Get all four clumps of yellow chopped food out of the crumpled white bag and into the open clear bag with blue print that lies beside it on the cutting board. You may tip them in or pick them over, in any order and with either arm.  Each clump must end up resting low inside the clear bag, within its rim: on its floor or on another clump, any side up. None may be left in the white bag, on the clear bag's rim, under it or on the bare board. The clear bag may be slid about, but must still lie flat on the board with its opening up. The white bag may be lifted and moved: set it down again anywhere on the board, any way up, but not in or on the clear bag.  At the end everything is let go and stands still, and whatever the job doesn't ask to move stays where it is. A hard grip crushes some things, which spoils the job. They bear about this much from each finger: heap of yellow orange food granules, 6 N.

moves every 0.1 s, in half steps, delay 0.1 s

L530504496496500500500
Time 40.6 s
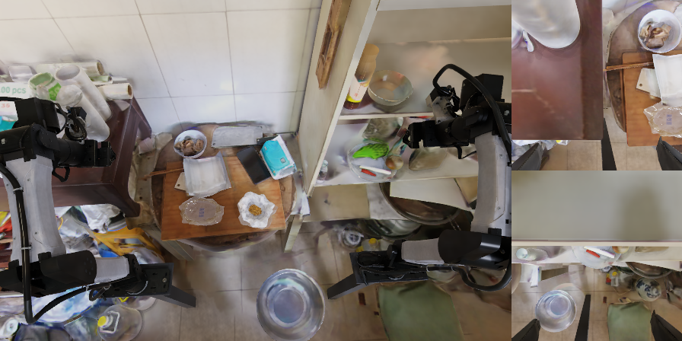C559 R612653366497588548600500506092 L389654352498588547600499506092

L559508494492500499500
L579512490488500499500
L559508488492494499500
L557510488492490499500
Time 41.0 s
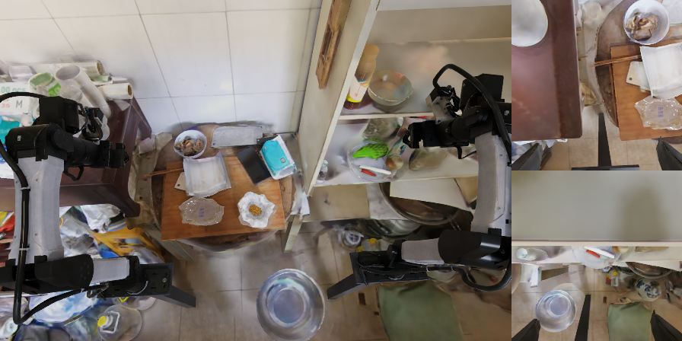C559 R612653366497588548600500506092 L399656351500590543600500500092

L563514488490488499500
L573516487488490499500
L555514492490488499500
L553516494490486499462
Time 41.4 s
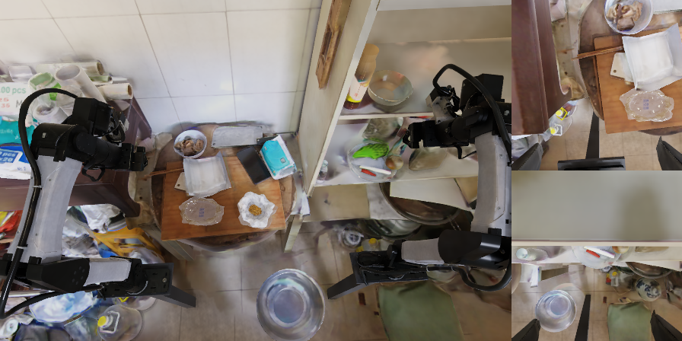C559 R612653366497588548600500506092 L410657350501592539600500498092

L561514492490486499462
L575516491490490499483
L556508496494488500500
L556506498496488498500
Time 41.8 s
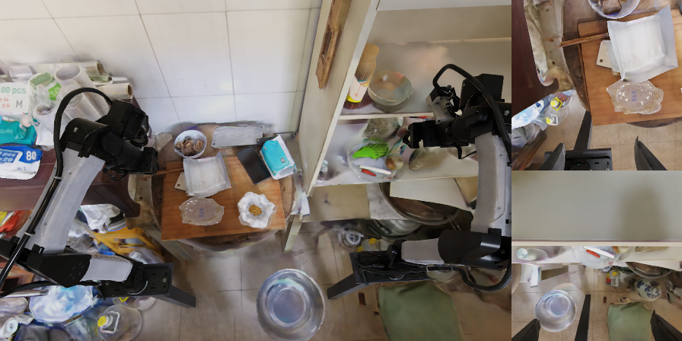C559 R612653366497588548600500506092 L423663348500596529600501498054

L564504497496488498500
L577508495496490498500
L560506498498490498500
L558508498496490498500
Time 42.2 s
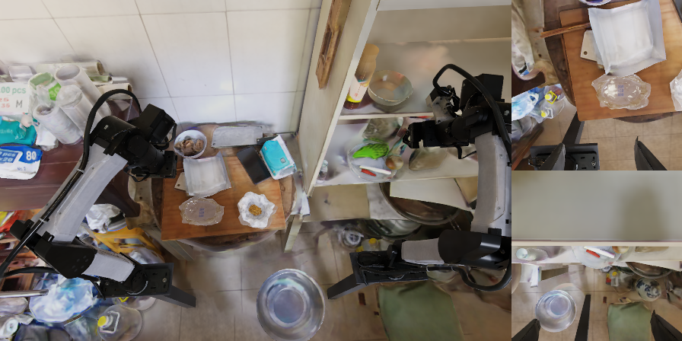C559 R612653366497588548600500506092 L435667346499597524600502498054

L564508499496490498500
L578514498494492498500
L562510498496492498500
L562512498496492496500
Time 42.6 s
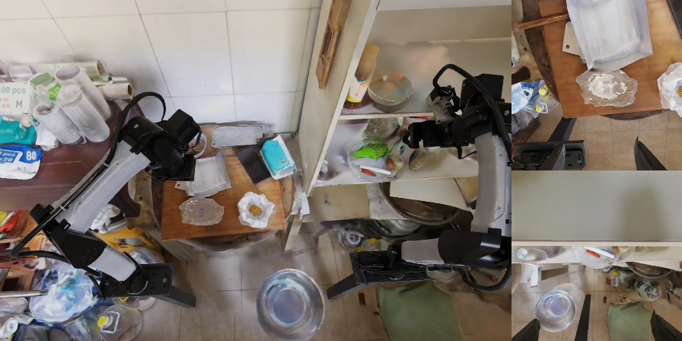C559 R612653366497588548600500506092 L444670345498598520600502498054

L568514497494492494500
L581520494492494495500
L569518495492494495500
L569520495492494493500
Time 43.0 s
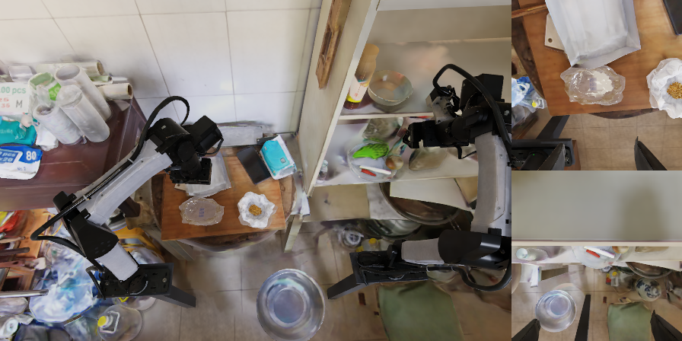C559 R612653366497588548600500506092 L454675345497599516600504499054

L573520495493494491500
L585526494491496491500
L571522495493496491500
L571526495492496493500
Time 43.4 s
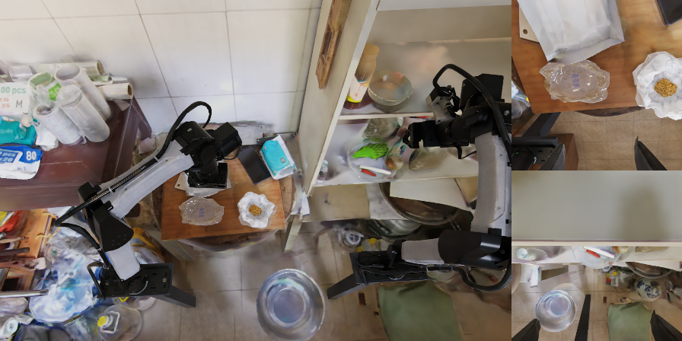C559 R612653366497588548600500506092 L466682343496600509600504499054

L575528495493496491500
L585538494491496491500
L569532493490496493500
L565534493492496493500
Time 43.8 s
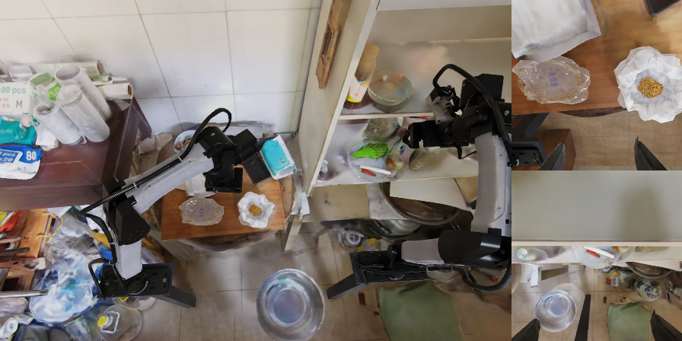C559 R612653366497588548600500506092 L476689342496600504600504498054

L569536495495496492500
L575544493494496494500
L563540492494496496500
L551538494496496494500
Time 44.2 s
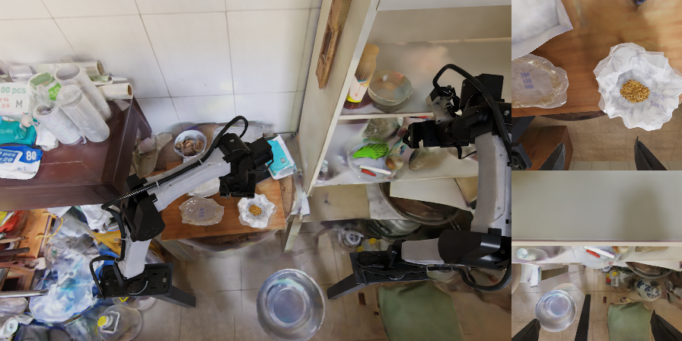C559 R612653366497588548600500506092 L484695341497600501600503498054

L542530497501494492500
L536528497500496494500
L525534490
L519538489496496502500
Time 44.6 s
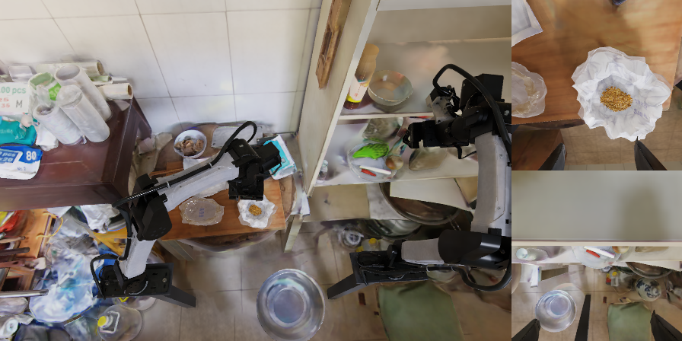C559 R612653366497588548600500506092 L491701342500600501600500499054

L515534489496496502500
L515528491
L515526491
L515526491
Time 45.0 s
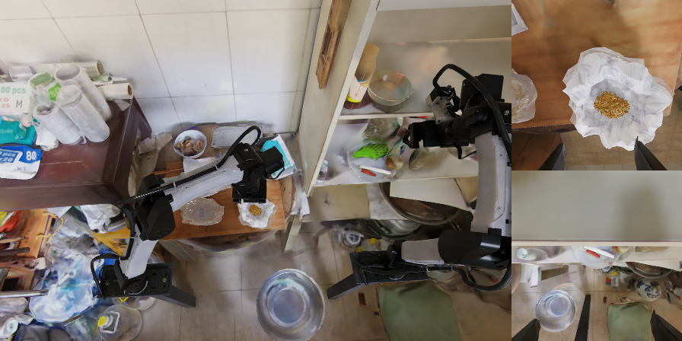C559 R612653366497588548600500506092 L493705341500600501600500499054

L515528491
L511524491
L509520491
L507514490
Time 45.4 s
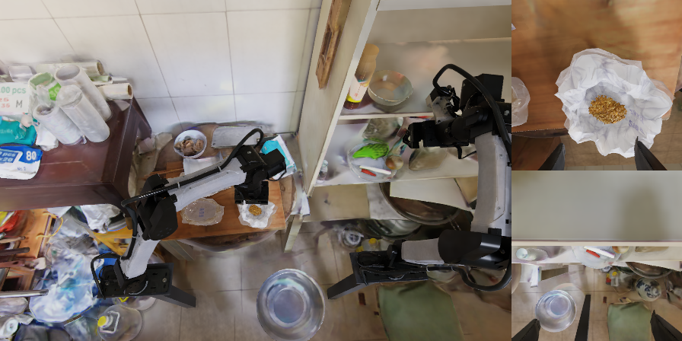C559 R612653366497588548600500506092 L494707341500600501600500499054

L507512492
L507512492
L507512492
L505510492
L502506494
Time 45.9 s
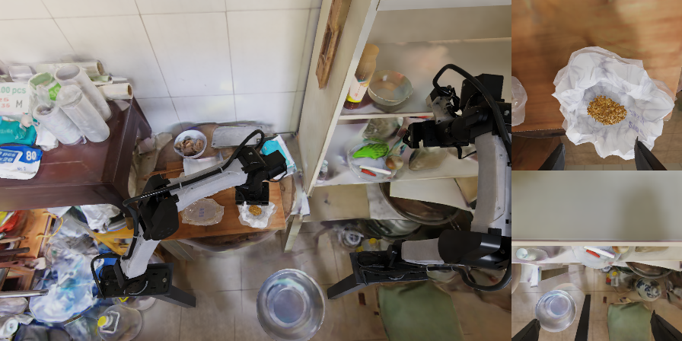C559 R612653366497588548600500506092 L494708341499600500600501500054

L502502498
hold
hold
hold
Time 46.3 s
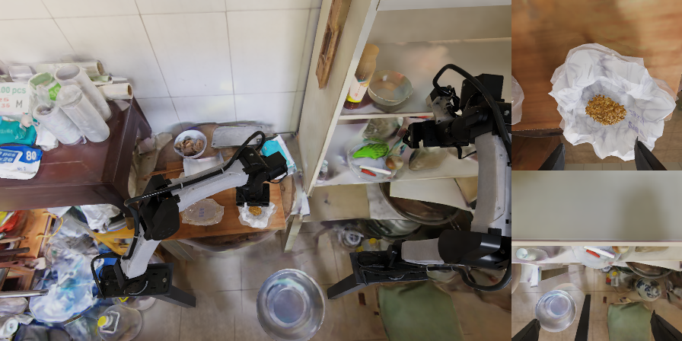C559 R612653366497588548600500506092 L495709340499600499600501501054

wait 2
L504516502
L506530502500498500500
L504542500
L498542498498496504500
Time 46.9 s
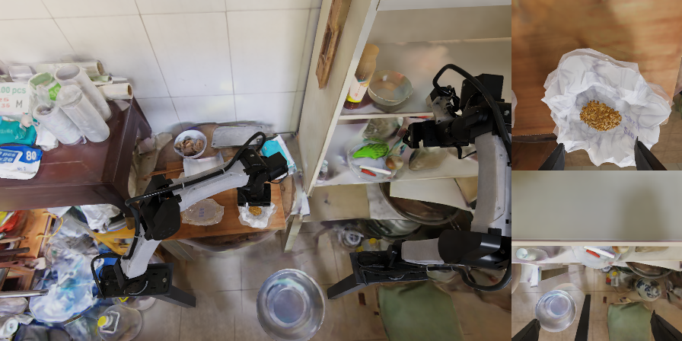C559 R612653366497588548600500506092 L496711341501600500600499501054

L498534498
L498524498
L498516498
L498516498498498502500
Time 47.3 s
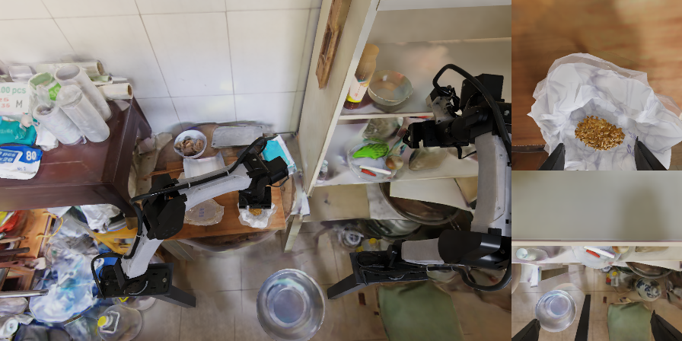C559 R612653366497588548600500506092 L496716341500600500600500502054

L496518498
L496522498
L496522498
L496516498
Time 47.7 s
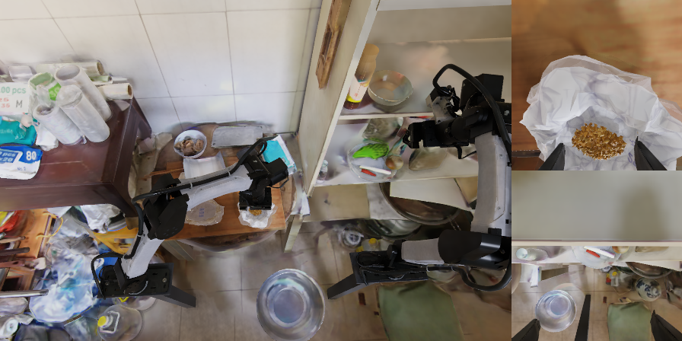C559 R612653366497588548600500506092 L497719341500600500600500503054

L496510498
L496506498
L496504498
L496504498
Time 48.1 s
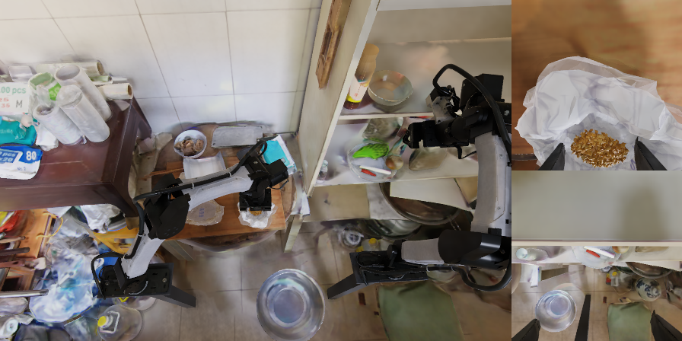C559 R612653366497588548600500506092 L496720341500600499600500503054

hold
hold
hold
hold
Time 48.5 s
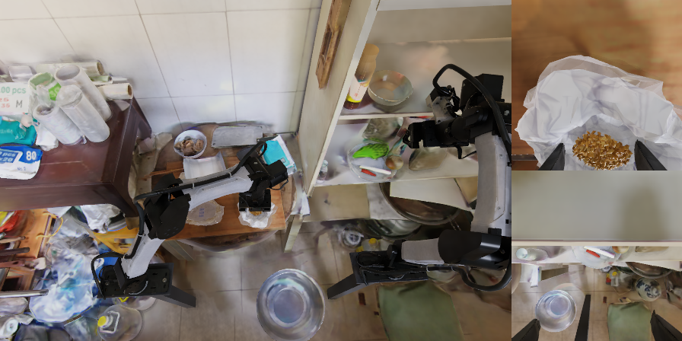C559 R612653366497588548600500506092 L496721340499600499600501503055

L500498500502498500476
L500498502502498500476
L500498502500498500489
hold
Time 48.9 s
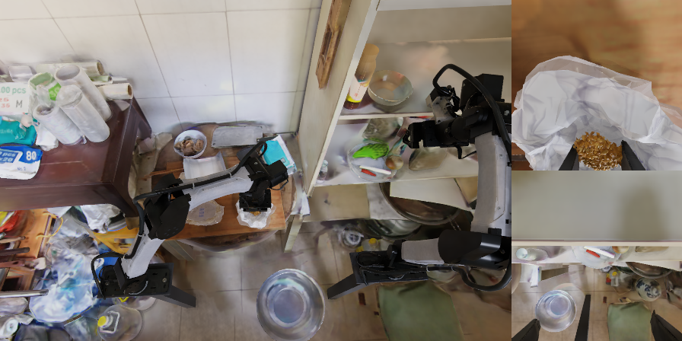C559 R612653366497588548600500506092 L496721340500600499600500504031

hold
hold
L506482504
L513468509
L519434513
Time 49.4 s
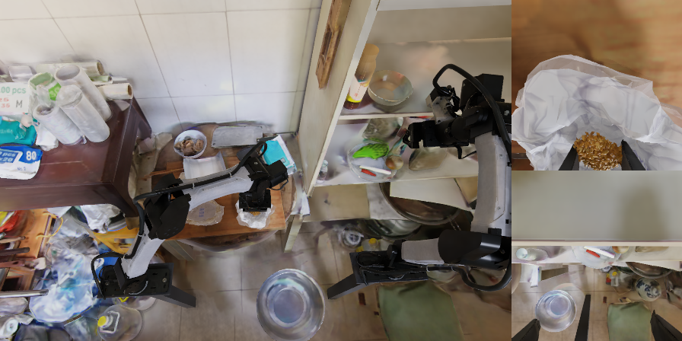C559 R612653366497588548600500506092 L496720340498600498600502504031

L523408516504500494500
L491404507504500494500
L460412503505500492500
L430438499504502494500
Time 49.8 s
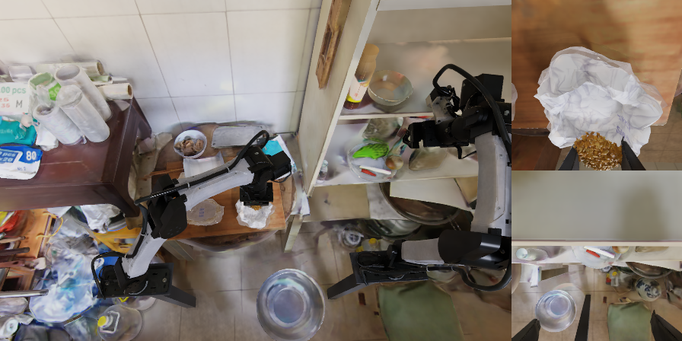C559 R612653366497588548600500506092 L496710340497600497600503504031

L414444502505502492500
L419456508507502492500
L421474510505504492500
L419486508504506494500
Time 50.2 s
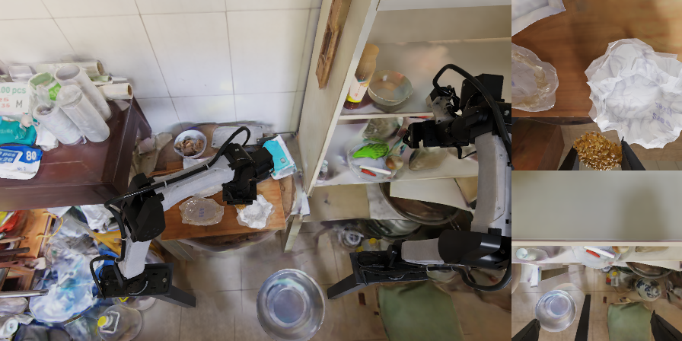C559 R612653366497588548600500506092 L483705339497600497600503506031

L421488506504506494500
L423488507504506494500
L421492506506508494500
L425496507506508494500
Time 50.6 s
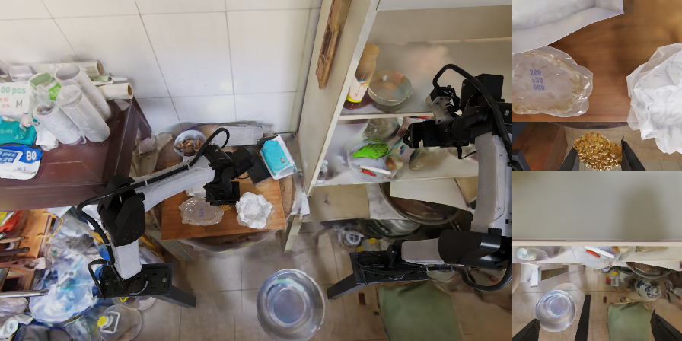C559 R612653366497588548600500506092 L470707339497600496600503506031

L425504507506508494500
L431510507506506494500
L433512505504506496500
L455504507504508496500
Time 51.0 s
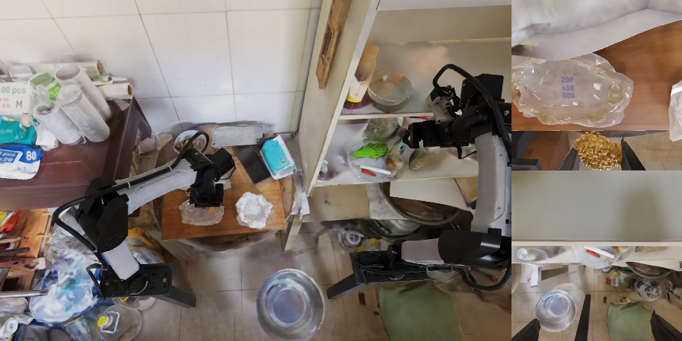C559 R612653366497588548600500506092 L458711339498600496600502507031

L469506508506508496500
L479510509506508494500
L480512505506506496500
L481508507506504496500
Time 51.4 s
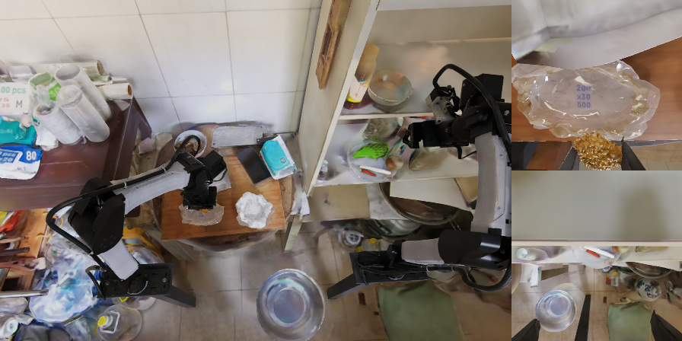C559 R612653366497588548600500506092 L453715339498600496600502505031

L485502507506504496500
L485498509506504496500
L487498509506504496500
L487498509506504496500
